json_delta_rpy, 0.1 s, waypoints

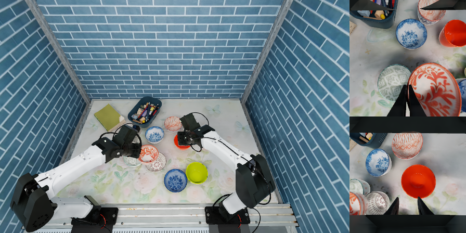R 331 -107 134, 43 27 -86, 18 -96 -21, 39. L 274 124 135, 45 -23 -86, -30 -95 9, 6. Camera -127 -58 883, 64 -1 -77, -1 -100 0

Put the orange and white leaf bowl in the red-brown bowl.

{"right": {"position": {"x": -59.9, "y": 10.5, "z": 10.0}, "rotation": {"roll": -1.3, "pitch": -4.3, "yaw": 5.4}}, "left": {"position": {"x": 89.5, "y": -60.8, "z": 40.0}, "rotation": {"roll": -7.8, "pitch": -9.1, "yaw": -0.8}, "grip": 0.00}}
